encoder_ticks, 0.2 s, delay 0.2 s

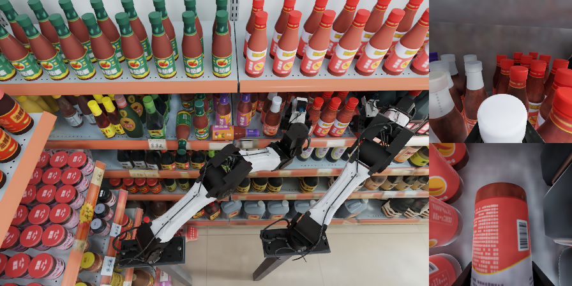R joints -48 135 104 -33 -30 -37, 428 -580 39, 63 5 -78, -4 -99 -9, 57. L joints -60 152 114 43 -45 2, 435 -302 165, 96 -27 7, -27 -96 3, 37. Camera -172 25 881, 55 -2 -84, -7 -100 -2
1504,3587,3234,1673,1708,1625,57,1360,3779,3348,2533,1537,2067,37

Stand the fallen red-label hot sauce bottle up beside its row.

1482,3530,3131,1770,1652,1625,16,1353,3752,3318,2533,1532,2066,54
